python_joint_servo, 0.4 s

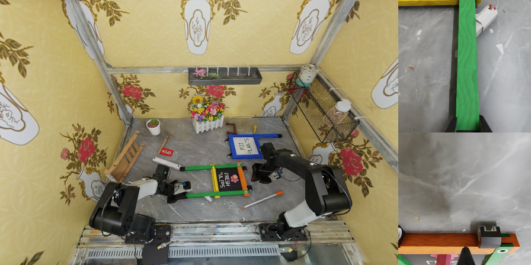R joints 6 90 50 -48 -19 92, 238 -219 46, -3 33 -94, -100 -7 1, 0. L joints -15 82 23 -18 41 70, 172 146 21, 2 -69 -72, -100 -4 1, 22. Camera -140 64 889, 65 0 -76, -1 -100 -1
right.servo_j([0.101, 1.567, 0.865, -0.842, -0.327, 1.613])
right.gripper.move(0.000)
left.servo_j([-0.257, 1.423, 0.403, -0.313, 0.722, 1.218])
left.gripper.move(0.022)

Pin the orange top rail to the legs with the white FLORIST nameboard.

left.servo_j([-0.254, 1.423, 0.403, -0.314, 0.732, 1.223])
left.gripper.move(0.041)
